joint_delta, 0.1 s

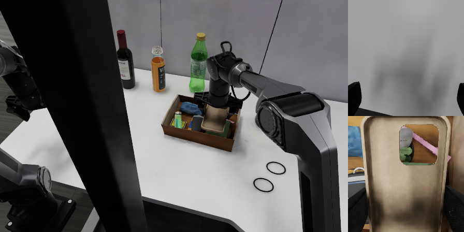R joints 35 129 -105 -10 63 38, 420 -54 87, 23 0 -97, -1 -100 0, 72. L joints 28 74 -44 -2 53 17, 211 422 131, 15 8 -99, 23 -97 -4, 99. Camera -183 -91 653, 68 20 -70, 29 -96 0

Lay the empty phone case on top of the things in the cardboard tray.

R495517506496478502490 L500500500500500500501
